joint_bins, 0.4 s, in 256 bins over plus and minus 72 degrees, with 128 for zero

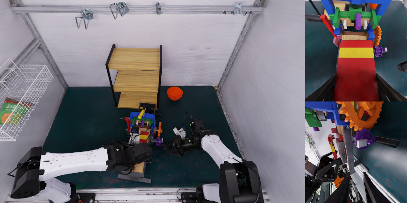R joints 5 75 39 -43 -60 18, 203 -140 119, 3 87 -50, -11 -49 -86, 30. L joints -72 88 64 -40 -36 -56, 203 2 143, 67 -14 -72, -16 -99 5, 78. Camera -139 -67 873, 66 0 -75, -1 -100 0

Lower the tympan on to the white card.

128 128 128 128 128 128 82 128 128 128 128 128 128 102
